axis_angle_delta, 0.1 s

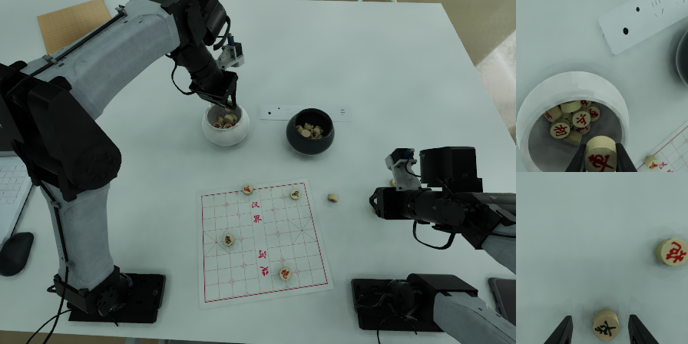R 212 -304 42, 34 3 -94, 3 -100 -2, 48. L 436 84 120, 6 -29 -96, -46 -86 23, 25. Camera 58 -3 561, 40 1 -92, 2 -100 -1

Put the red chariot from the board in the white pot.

right position: 0.0 -0.3 -0.2; rotation: -0.75 -0.65 -0.11 1.2; gripper: 4.8
left position: 0.5 0.2 0.1; rotation: -0.71 -0.54 -0.45 0.8; gripper: 1.4
